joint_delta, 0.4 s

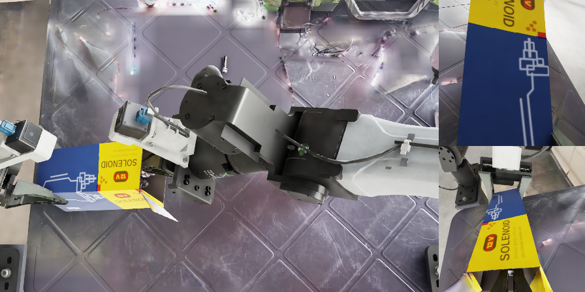R joints 70 105 65 1 -15 -1, 133 92 120, 2 79 -61, 98 -14 -15, 7. L joints -10 87 27 -41 62 86, 124 218 56, -24 -85 -47, -96 14 25, 56. Camera 1 -3 710, 25 1 -97, -1 -100 -1

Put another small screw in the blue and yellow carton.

R505521505509494492515 L500500500500502500496
